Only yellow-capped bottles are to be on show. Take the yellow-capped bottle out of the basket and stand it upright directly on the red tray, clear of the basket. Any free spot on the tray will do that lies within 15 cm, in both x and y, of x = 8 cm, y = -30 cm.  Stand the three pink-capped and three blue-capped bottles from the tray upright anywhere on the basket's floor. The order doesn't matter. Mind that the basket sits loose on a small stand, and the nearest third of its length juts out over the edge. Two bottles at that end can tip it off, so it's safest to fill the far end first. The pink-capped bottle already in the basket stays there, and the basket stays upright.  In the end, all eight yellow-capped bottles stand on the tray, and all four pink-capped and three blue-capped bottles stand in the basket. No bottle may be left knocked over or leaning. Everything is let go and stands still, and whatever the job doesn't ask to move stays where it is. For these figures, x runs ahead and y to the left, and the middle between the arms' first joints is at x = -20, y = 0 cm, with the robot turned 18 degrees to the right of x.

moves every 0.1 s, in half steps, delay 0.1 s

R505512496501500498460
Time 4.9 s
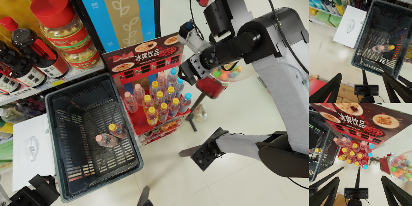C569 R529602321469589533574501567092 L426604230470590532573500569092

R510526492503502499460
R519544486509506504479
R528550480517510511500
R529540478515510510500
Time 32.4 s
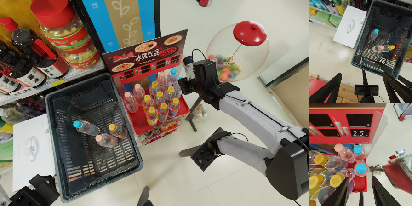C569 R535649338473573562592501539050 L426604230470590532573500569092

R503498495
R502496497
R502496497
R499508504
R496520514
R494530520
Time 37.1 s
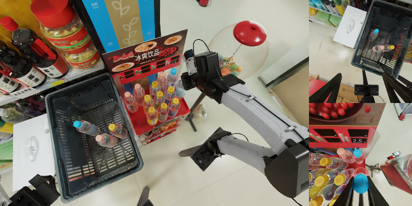C569 R535641340474575561592500539028 L426604230470590532573500569092

R510336521525508509490
R509316518525506509490
R507338522525506509490
R497328527528504512490
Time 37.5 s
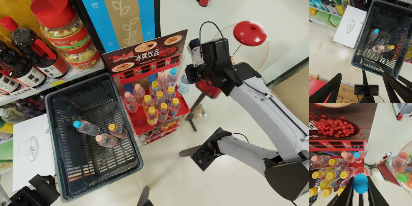C569 R537627339475575561593500537028 L426604230470590532573500569092

R490324515522500507490
R491354511519500508490
R472342513527494510490
R455338503522488510490
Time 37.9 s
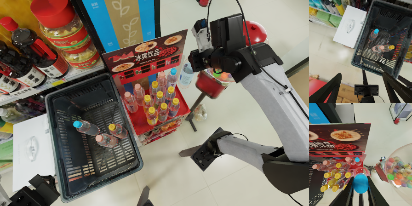C569 R537610341475574562593500537028 L426604230470590532573500569092

R458364501521490509490
R450378493524486511490
R444396480519482510490
R432398469515476510490
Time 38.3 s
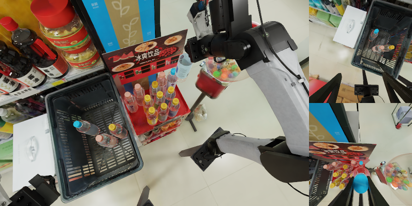C569 R529598340470573561590500544028 L426604230470590532573500569092

R448406480517484511490
R444412475518482512490
R438420466518478512490
R426424456516474513490
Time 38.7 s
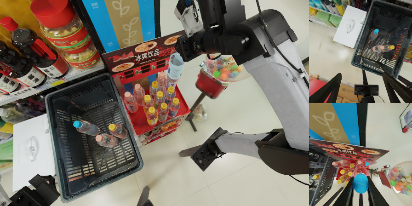C569 R520593337463573557584500554028 L426604230470590532573500569092

R446428466516480513490
R446428466514480514490
R439430462514480514490
R426428453514474514490
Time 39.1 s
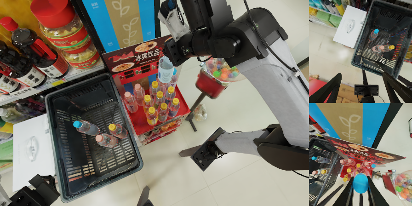C569 R509591331456573552576500565028 L426604230470590532573500569092

R445432464514482514490
R448432466513482516490
R443430462513482516490
R428428452513478516490
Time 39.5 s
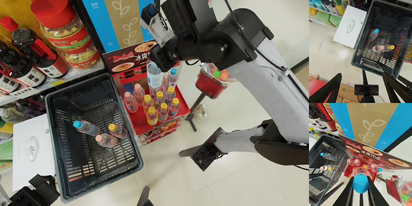C569 R498590325450573546567500574028 L426604230470590532573500569092

R446432462513482516490
R449432464511484517490
R445430464511484517490
R430426454512480518490
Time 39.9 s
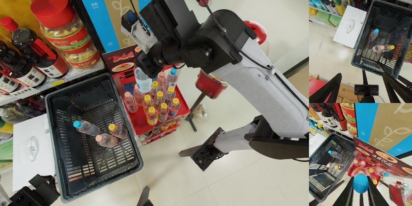C569 R488590319445573540558500581028 L426604230470590532573500569092

R446432462512484518490
R451434462509486518490
R446432462509486518490
R432428455509482518490
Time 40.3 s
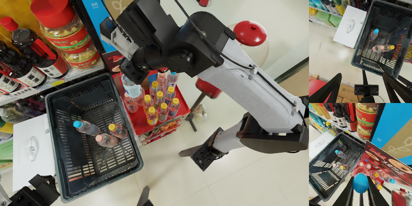C569 R477589313441573534550500587028 L426604230470590532573500569092

R451432462509486518490
R451436465508488520490
R446434462508488520490
R430432454508484520490
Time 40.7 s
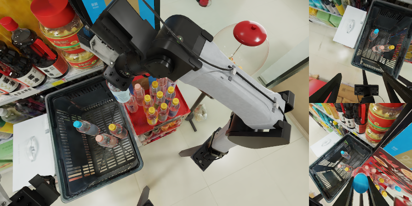C569 R467589308438573529542500591028 L426604230470590532573500569092

R449436461507488519490
R451450470507490519490
R448456473506492521490
R434458469506490521490
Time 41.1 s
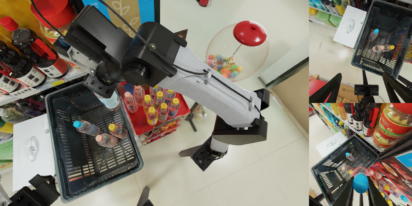C569 R456590302436573524535500594028 L426604230470590532573500569092

R450450474507492522490
R457464481506494521490
R461474486506496521490
R457496486503496517490
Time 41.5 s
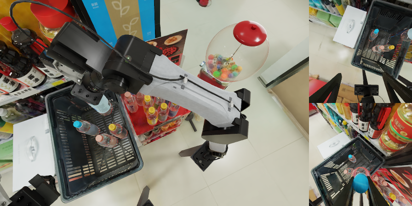C569 R447594300434572521530500595028 L426604230470590532573500569092

R472498484502496511490
R472510484503496509490
R467514488503496514490
R463520487503496514490
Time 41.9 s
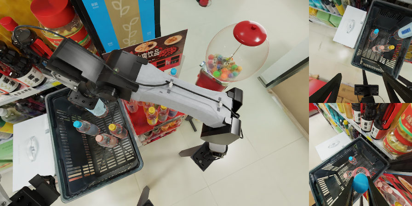C569 R441603299433572520528500596028 L426604230470590532573500569092

R477498487503498514490
R478496486503496514490
R474504485503496517490
R472520481503496514490
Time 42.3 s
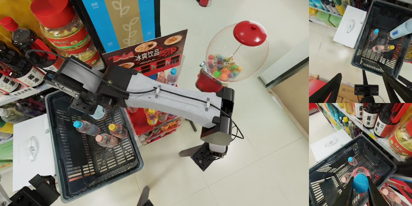C569 R436614298433572519527500596028 L426604230470590532573500569092

R482504481502496511490
R480502480503496514490
R473506482503496517490
R472518481503496517490
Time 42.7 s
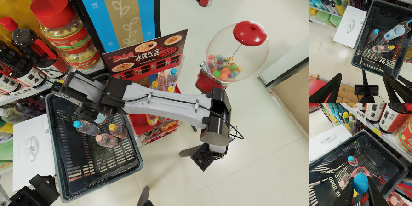C569 R434625296433572518525500597028 L426604230470590532573500569092

R479506484502496511490
R476514482502496511490
R472516484503496514490
R467524481502496516490
